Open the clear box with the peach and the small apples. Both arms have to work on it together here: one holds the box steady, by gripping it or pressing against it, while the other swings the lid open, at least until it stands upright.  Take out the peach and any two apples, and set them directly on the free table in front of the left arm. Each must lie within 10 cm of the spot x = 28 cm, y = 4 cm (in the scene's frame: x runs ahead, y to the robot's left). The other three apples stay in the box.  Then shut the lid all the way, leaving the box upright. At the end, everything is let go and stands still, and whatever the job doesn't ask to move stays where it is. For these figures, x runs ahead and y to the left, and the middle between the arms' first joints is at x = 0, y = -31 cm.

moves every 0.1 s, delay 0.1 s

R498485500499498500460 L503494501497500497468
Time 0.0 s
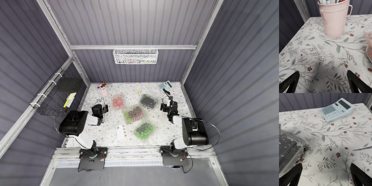C550 R568703382498554584600508498093 L407709381469544584595514527093

R495470501498496499460 L506488501494500494468
R495466502499495499460 L507485502495500494484
R491459505500493499460 L509481505495501493500
R488465501496492499460 L510488502492501492500
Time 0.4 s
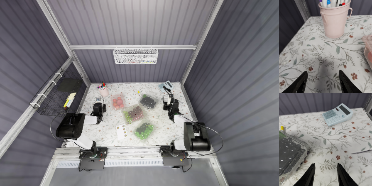C550 R567693383496552585600508500024 L408705382470548583595512527062

R485466499494492499476 L511490500490501491500
R476467500494489499494 L513485500490501489500
R466473501493486498500 L514482500489501488500
R457488501491483498500 L515484499488501488500
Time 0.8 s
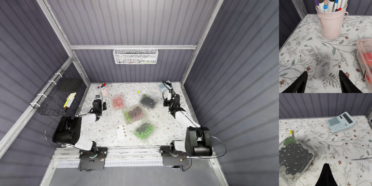C550 R561681385489555583599507509000 L411700383475556579596506525062

R454499502490482497500 L515487498488501489500
R458507503490484497500 L514492495488501490500
R457509503490484497500 L514494495489500491500
R457504505492485498500 L514493496490500491500
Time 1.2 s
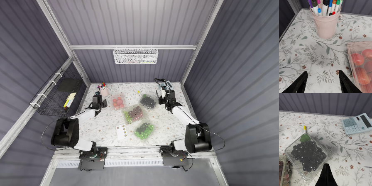C550 R548682387477562575597506524000 L414697383481566573597501524062

R454501507494484498500 L515490498491500490500
R453500508494484498500 L514491499491500490500
R453502507494484498500 L514494499491500490500
R453502507494484498500 L515497499490500491500
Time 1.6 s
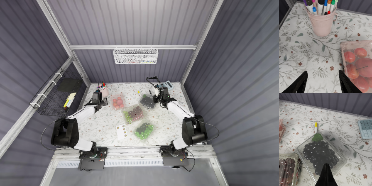C550 R533682391467567567592506539000 L418693384487571569597494524062

R453502506494484498500 L516501498489500491500
R453502506493484498500 L517502499489500491500
R453503505493484498500 L516502499490500491500
R454505504492482498500 L518502499489500490500
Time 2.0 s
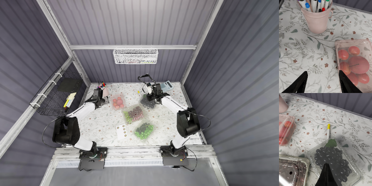C550 R518683394459571558585507552000 L422692385493578563596490524062

R454507503491481498500 L519502499489500490500
R462507501492483498500 L518502499490500491500
R462510499493485498500 L518502499490500491500
R460513497493486498500 L517503498490500491500
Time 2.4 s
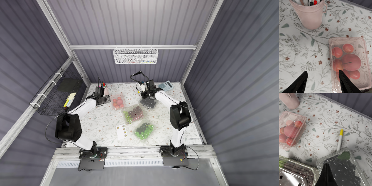C550 R506684398452574547576509564000 L426692385499583556596484525062

R459514499494487498500 L517502499490500491500
R459517500493487498500 L517502499490500491500
R464517500493488498500 L517502499491500491500
R468516500494489498500 L516502498491500492500
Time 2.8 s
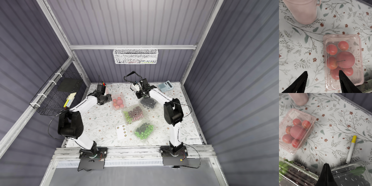C550 R493689400449577538569510572000 L431693387506586550594479526062

R474514497494490499500 L514502497492500493500
R481511495495492499500 L511501498493499495500
R483509495495492499500 L510501498494499495500
R485508496496493499500 L510501499494499495500
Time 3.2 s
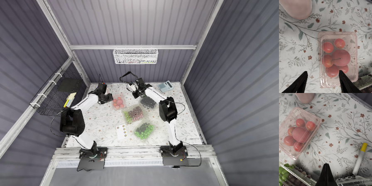C550 R487692401447579532564512576000 L433693387510588546593476527062

R485508496496493500500 L509501499495500495500
R487510494496494499500 L509501499495500496500
R487510494496494499500 L508500499495500496500
R487509495496495499500 L508500499495500496500
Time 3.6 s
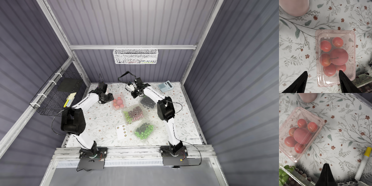C550 R483693402447579529561512578000 L435693387512589543592474528062

R487508495496495500500 L508500499495500496500
R489507495496495500500 L507500498496500497500
R492507494497496500500 L506500498496500497500
R494505494497496500500 L505500499497499498500
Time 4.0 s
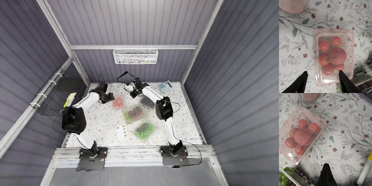C550 R481694402446580527559513579000 L436693387514590541592473528062

R495505493497497500500 L504500499497499498500
R496505494497497500500 L504500499
R495505494498497500500 L504500499
R496504495498497500500 L503500500
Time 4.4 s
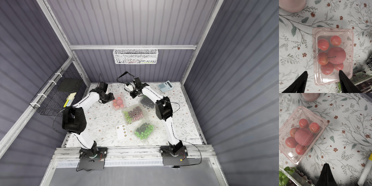C550 R481694402446580526558514580000 L437693387515590540592472529062

R497503496 L502500499
R499501498
hold
hold
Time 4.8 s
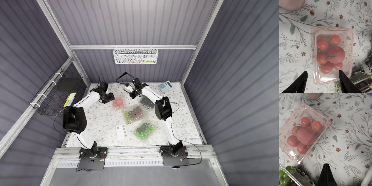C550 R480695401445580523557515581000 L437693386516591539591472530062

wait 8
R492512502 L501507500
R484525502500499500500 L503513500
R478535502499498500500 L504518500
R476538501 L504522498
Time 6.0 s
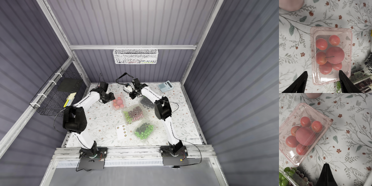C550 R477701401445581522556515582000 L438694387516590540591471529062

R480529502500498500500 L502521497
R484518505 L501517498
R486511508503500502500 L501513499
R489509508503501502500 L501512499
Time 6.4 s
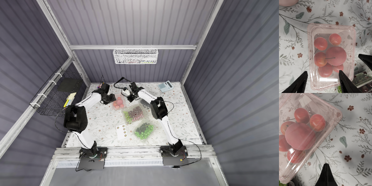C550 R473710400446582519554516583000 L440698387517590539591471529062

R491508505 L500511498
R490507503 L499512496
R489506502 L499513496
R488505503 L500514496
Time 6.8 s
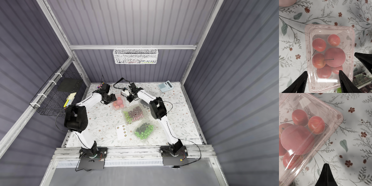C550 R470712401445581519553516583000 L440699388517590540591470528062

R489504501 L500514497
R489502501 L501514497
R490501500 L500514497
R493501501 L499512496
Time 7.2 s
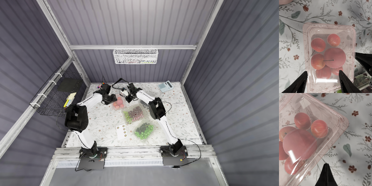C550 R468712401444581520552516584000 L441700388517590540591470528062

R497503500 L498511496
R500506500499503498500 L498509495
R500506501499503498500 L498509495
R500506501 L498509495
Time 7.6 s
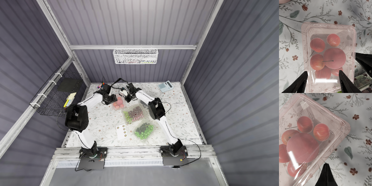C550 R466711401444580520552516584000 L442701388517590540591470528062

R500506500 L497509495
R501506499 L497507496
R500504499 L498504499
R500502499 L498501500
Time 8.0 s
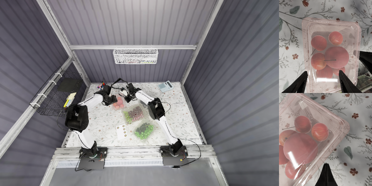C550 R466712401445581521554515583000 L441703387517591538591471529062

hold
hold
hold
L502500501
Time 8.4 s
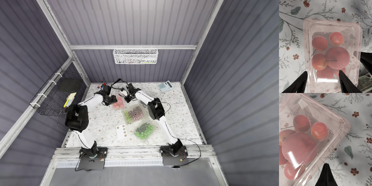C550 R466713401446581521555515582000 L441703387516591539591471529062

R499499500 L505500502
R498499499 L508501503
R497499499 L508500504
R498499499 L505497505
L504495505
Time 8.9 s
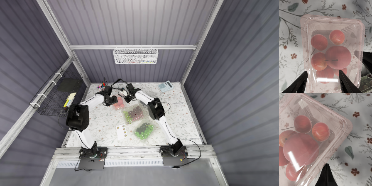C550 R466713401446581521555515582000 L442705386515591538591472530062

L503495506
L503495506
L503495505
L503495505
R498499500 L503495505
R498499500 L503495504
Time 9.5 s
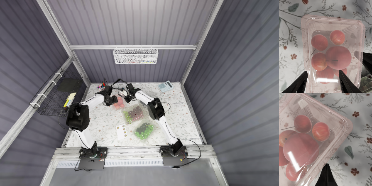C550 R466713401446582521555515582000 L442704387515591538591473530062

R498499500 L503495503
R498500499 L502497501
R498500499 L502498500
R498500499 L502498500
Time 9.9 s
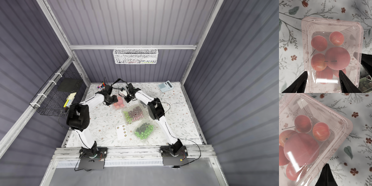C550 R466713401446581521555515582000 L443704388515591538591473530062

R498500499 L502498500
R498500499 L502498500
R498500499 L502498500
R499500498 L502498500
R499500498 L502498500
R499500498 L502498500
L502498500
L502499500
L501498500
L501498501
L501498501
L501498501
L501499501
R499498500 L501496501
R499498500 L501494501
R499498500 L502491501
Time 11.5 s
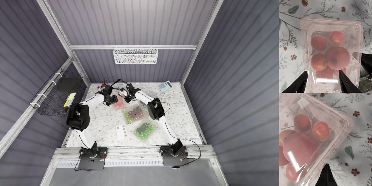C550 R466713401446582521555515582000 L443704388515591538591473530062

R499498500 L502489501
R499498500 L503486502
R499498500 L504484502
R499498500 L504482502
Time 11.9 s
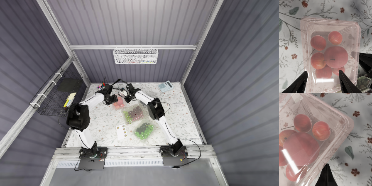C550 R466713401446582521555515582000 L443701388515592537591473530062

R499498500 L505482502
R499498500 L506481502
R499498500 L507481503
R499498500 L507480503503500500500
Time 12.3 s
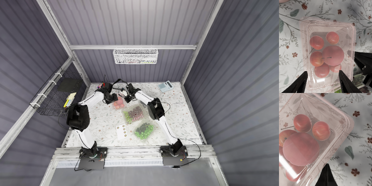C550 R466713401446582521555515582000 L444697388515592536591473531062

R499498500 L508481503503500500500
R499498500 L508481503503500500500
R499498500 L508482504503500499500
R499498500 L506487503503500499500
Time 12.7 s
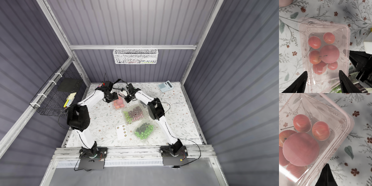C550 R466713401446582521555515582000 L445693388514592537592474530062

R499498500 L505491503
R499498500 L504495502
R499498500 L503496502
R499498500 L503496502
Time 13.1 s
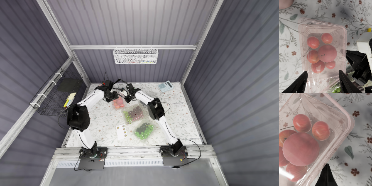C550 R466713401446582521555515582000 L446692389514592538591473530062

R499498500 L503496502
R499498500 L503496502
R499498500 L502497502
R499498500 L501498502
R499498500 L501499502
R499498500 L500500502
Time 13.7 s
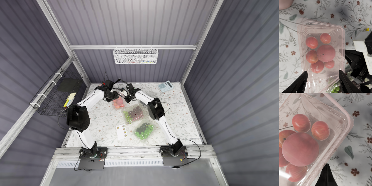C550 R466713401446582521555515582000 L446691389515591538591473530062

R499498500 L500500502
R499498500
R499498500
R499498500
R499498500
R499498500
R499498500
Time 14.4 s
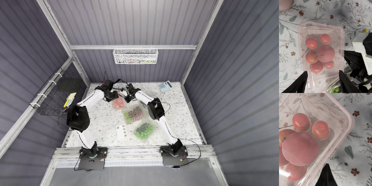C550 R466713401446582521555515582000 L447690389515591539591472530062

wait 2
L500502499
L500502499
hold
L500502499
L500502499
R502498501 L497498498
R505497502 L494494497499499500500
R512484507505498498500 L490491496
R519472511509497496500 L485489494
R522468513510497495500 L483489493499498500500
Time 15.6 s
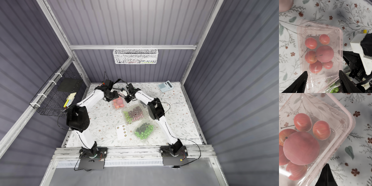C550 R466712400445581520553514584000 L447689389516590541591471529062

R529459516513498493500 L482491492499498500524
R536458518515499491500 L479494491498497501524
R542466518514501488500 L479498489496497501512
R543474508517503487500 L476506486496497500506
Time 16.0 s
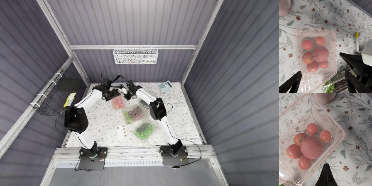C550 R466696401442577526545503589000 L447684391521587545589464528085

R543484497520504486500 L473511484496497498506
R540490486522505486500 L473516483496498497500
R531486485526505489500 L475517486496499497500
R522486492525505492500 L481516488497499498500
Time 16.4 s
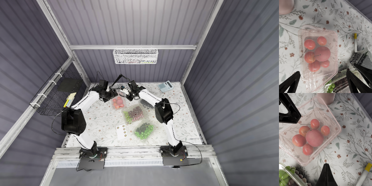C550 R473690392447577536542486590000 L442686389526585546586458529090

R522486493525506493500 L485519489497500499500
R525486494526508493500 L486522489497500499500
R528491496523509493500 L486521490497499500500
R524487492525509493500 L487522491496499501500
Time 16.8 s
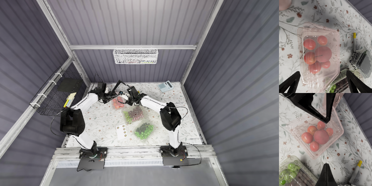C550 R473685380446569549537468587000 L442690388531583547584453527090

R522484491527509494500 L488523492496498502500
R524490496522509494500 L488521492496498503500
R516495496521508491522 L490523491495498504500
R509500498522508487522 L492523492494498504500
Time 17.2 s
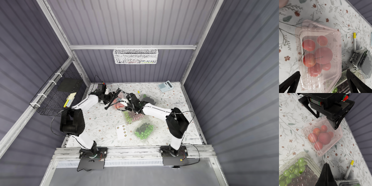C550 R471679371444559559533451581007 L443692389533581549583451525090

R502513497519507481515 L491522491493497504500
R495522496515506477500 L490521490492497504500
R500523507512508479500 L488523488491497505500
R499530513511509477500 L487523487490497505500
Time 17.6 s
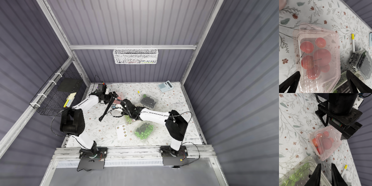C550 R462679362446555564522436574022 L443692390533579551583450524090

R499536512510509474500 L487524487490497505500
R499535510509508475500 L487524487490497505500
R497537507509507473500 L487523487490497505500
R498538508510506472500 L490518488492497504500
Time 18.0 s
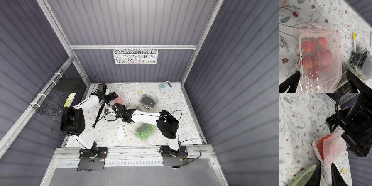C550 R453684359451557566511429570022 L443694389533581549583451525090

R502535511509507474500 L493510492495498503500
R504540515513507476500 L495503496498499501500
R505543520517507477500 L497500499
R511536523515508481500 L498499501
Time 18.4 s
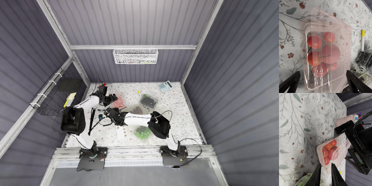C550 R444692355458559569494423563022 L441698386529585544584455530090

R511533528518508486500 L499498501
R511525532520509491500 L501498501
R510523534522509495500
R515528530518509493500
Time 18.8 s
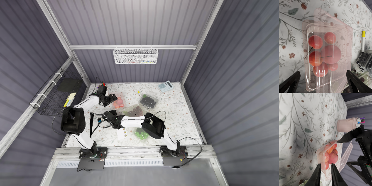C550 R439697358459551576490415552022 L441698386529585544584455530090

R518531527515509492500
R518526526514509493500
R519523525513510494500
R521525524512510494500
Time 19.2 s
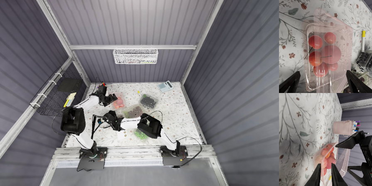C550 R437700360458544579489411543022 L441698386529585544584455530090

R522527523511510493500
R523528523510510493500
R523529523509510493500
R525527522508511493500
